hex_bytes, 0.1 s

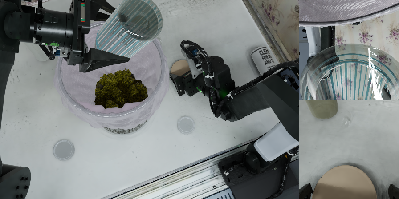R 114 812 388, -43 57 69, 84 -1 54, 92. L -51 447 276, 92 39 8, -4 -11 99, 76. Camera 835, 0 94 33, 100 0 0

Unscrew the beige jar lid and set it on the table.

8008008008008008000008008017FA8008008009DC
